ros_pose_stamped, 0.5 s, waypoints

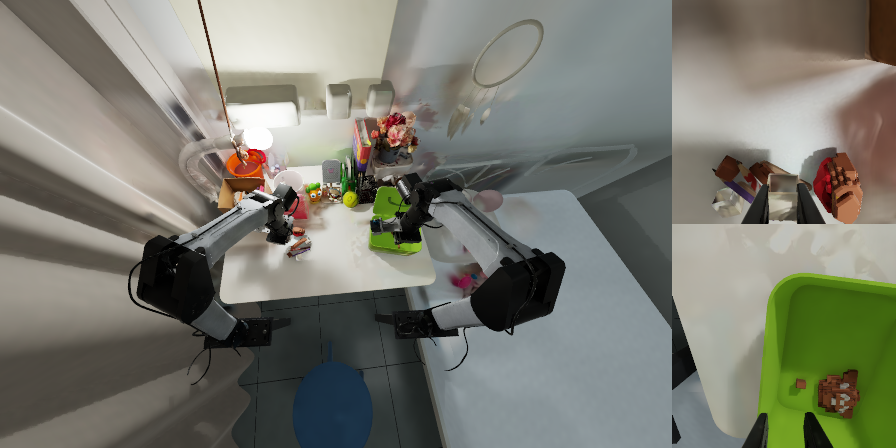R 267 -227 116, -12 10 -99, 99 -6 -13, 25. L 309 168 54, 0 0 -100, 97 -25 0, 18. Camera 51 2 730, 41 -3 -91, -4 -100 2
right_pose: {position: {x: 0.2666, y: -0.2266, z: 0.1164}, orientation: {x: -0.728, y: -0.681, z: 0.012, w: 0.079}}
right_gripper: {position: 0.0245}
left_pose: {position: {x: 0.3085, y: 0.1675, z: 0.0544}, orientation: {x: -0.791, y: -0.612, z: 0.002, w: 0.000}}
left_gripper: {position: 0.0184}

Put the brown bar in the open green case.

right_pose: {position: {x: 0.2661, y: -0.0992, z: 0.1171}, orientation: {x: -0.590, y: -0.781, z: -0.166, w: 0.120}}
left_pose: {position: {x: 0.3235, y: 0.1522, z: 0.1714}, orientation: {x: -0.913, y: -0.381, z: -0.141, w: 0.027}}
left_gripper: {position: 0.0000}
